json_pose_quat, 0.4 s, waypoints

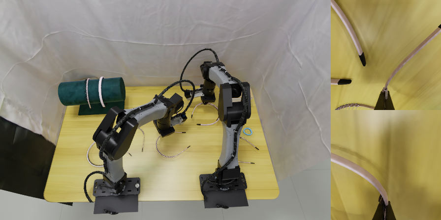R 398 -208 39, -6 -2 -100, 100 -3 -5, 5. L 230 19 46, -2 2 -100, -91 -40 1, 2. Camera -161 26 925, 51 -2 -86, -5 -100 0
{"right": {"position": [0.398, -0.208, 0.039], "rotation": [0.013, -0.717, -0.696, 0.026], "gripper": 0.005}, "left": {"position": [0.230, 0.019, 0.046], "rotation": [0.003, -0.838, 0.546, 0.014], "gripper": 0.002}}

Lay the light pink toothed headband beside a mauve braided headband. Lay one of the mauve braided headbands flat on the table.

{"right": {"position": [0.402, -0.207, 0.056], "rotation": [0.004, -0.717, -0.697, 0.013], "gripper": 0.000}, "left": {"position": [0.230, 0.020, 0.057], "rotation": [0.001, -0.840, 0.542, 0.006], "gripper": 0.000}}
